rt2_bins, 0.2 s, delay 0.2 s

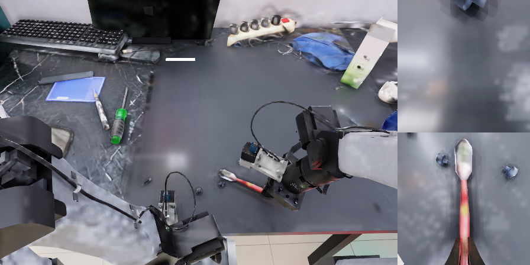R 219 -167 22, 21 35 -92, 87 -49 1, 10. L 120 53 -48, 35 2 -94, 0 -100 -2, 33. Camera -65 0 571, 64 -3 -77, -2 -100 2

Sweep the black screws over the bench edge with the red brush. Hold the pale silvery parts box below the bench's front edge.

0 115 135 128 127 128 140 242 128 128 128 128 128 128 255
